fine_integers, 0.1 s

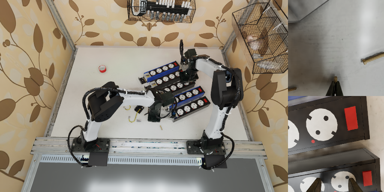R 399 -228 59, 18 5 -98, 25 -97 0, 40. L 161 -36 19, -1 -7 -100, -100 9 1, 4. Camera -184 17 884, 50 1 -87, 2 -100 0
39860,-22801,5907,-30808,-3899,-2897,3996,16057,-3576,1851,20862,-22741,597,354

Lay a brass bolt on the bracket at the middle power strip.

39694,-22799,5310,-30839,-3907,-2711,3959,18078,-4049,5633,19171,-24236,1175,0
